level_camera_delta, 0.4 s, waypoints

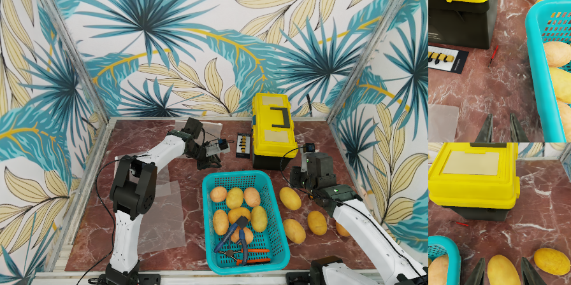R 311 712 448, 1 66 75, 100 0 -1, 38. L 31 790 530, 72 69 4, 7 -2 -100, 18. Camera 895, 1 78 63, 100 -2 0

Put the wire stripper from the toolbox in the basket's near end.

R500500500500500500501 L464441485499487503499
